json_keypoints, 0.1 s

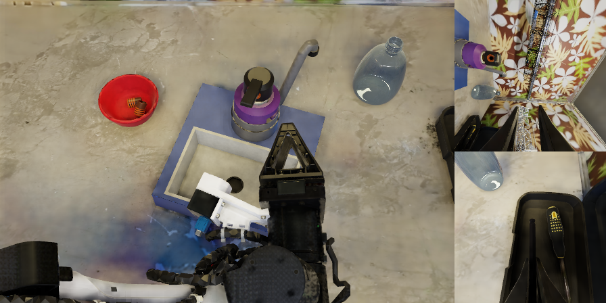R 316 -425 57, 63 8 -78, 9 -100 -3, 9. L 259 -73 257, 100 0 9, -9 17 98, 30. Camera 4 0 696, 48 0 -88, 0 -100 0
{"right": {"points": [240.9, -435.1, 150.1, 314.6, -410.7, 57.5, 317.3, -439.9, 56.6]}, "left": {"points": [139.0, -72.7, 246.3, 256.4, -68.3, 281.1, 260.7, -76.8, 232.5]}}

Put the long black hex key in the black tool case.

{"right": {"points": [245.5, -438.1, 156.0, 321.6, -421.3, 64.2, 323.5, -441.2, 64.3]}, "left": {"points": [139.0, -72.9, 246.4, 256.4, -68.3, 281.5, 260.7, -76.9, 232.1]}}
